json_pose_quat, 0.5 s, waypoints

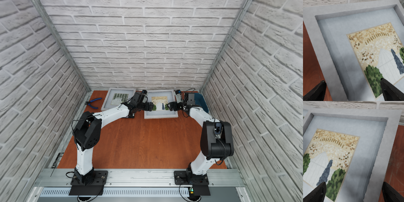R 468 -230 133, 64 44 -63, 40 -89 -22, 87. L 467 -36 126, 61 -44 -66, -39 -89 23, 83. Camera -45 -57 802, 63 -1 -78, 0 -100 1
{"right": {"position": [0.468, -0.230, 0.133], "rotation": [0.184, -0.891, -0.143, -0.390], "gripper": 0.087}, "left": {"position": [0.467, -0.036, 0.126], "rotation": [0.187, 0.900, -0.138, 0.368], "gripper": 0.083}}

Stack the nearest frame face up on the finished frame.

{"right": {"position": [0.521, -0.202, 0.127], "rotation": [0.243, -0.873, -0.185, -0.381], "gripper": 0.086}, "left": {"position": [0.527, -0.067, 0.135], "rotation": [0.221, 0.875, -0.168, 0.396], "gripper": 0.082}}
